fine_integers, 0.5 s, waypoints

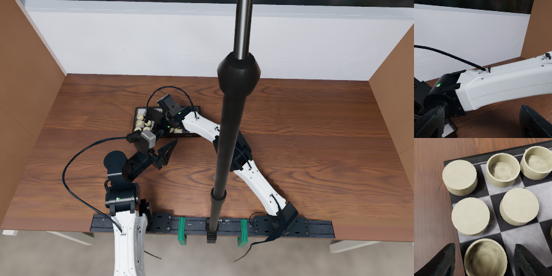R 403 269 61, 16 69 -71, 98 -22 1, 42. L 203 156 320, 77 -63 -1, -63 -77 9, 58. Camera -196 21 996, 51 1 -86, 3 -100 1
40315,26936,6068,-19760,-15883,-8218,4164,20258,15586,31958,18352,-5614,17536,5787

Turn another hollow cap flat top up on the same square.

40315,26936,6068,-19760,-15883,-8218,2888,20262,15599,31959,18346,-5626,17550,5762
